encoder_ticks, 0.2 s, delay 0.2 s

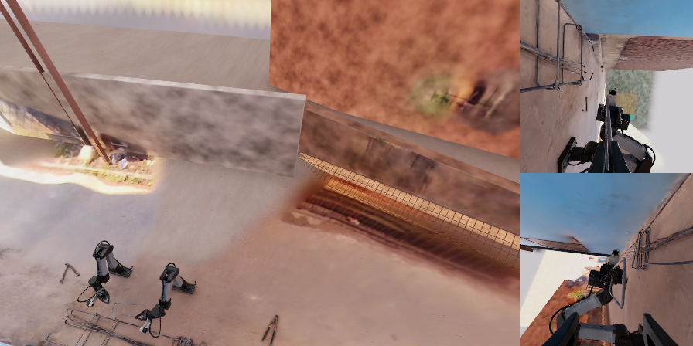R joints 3 76 16 66 -58 89, 283 -151 227, 48 88 5, 11 -1 -99, 55. L joints -4 88 33 50 66 -87, 332 137 215, 35 -93 -4, 6 -2 100, 7. Camera 646 1150 2292, -68 -16 -71, -22 98 0
2082,2915,2225,2801,1384,3059,55,2006,3049,2419,2612,2794,1055,7

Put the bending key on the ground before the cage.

1889,2911,2311,2532,1478,3062,69,2243,2969,2451,2490,2774,1040,0
